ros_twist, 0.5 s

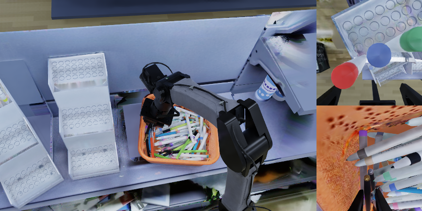R 343 -136 67, 8 16 -98, -44 -88 -18, 19. L 270 357 302, 43 -1 -90, -1 -100 1, 92. Camera -75 7 893, 49 -18 -85, -20 -97 9

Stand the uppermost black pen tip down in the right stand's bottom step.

right_twist: {linear: {x: 0.000, y: 0.001, z: 0.000}, angular: {x: 0.00, y: 0.00, z: 0.00}}
right_gripper: {position: 0.000}
left_twist: {linear: {x: 0.000, y: 0.000, z: 0.000}, angular: {x: 0.00, y: 0.00, z: 0.00}}
left_gripper: {position: 0.092}
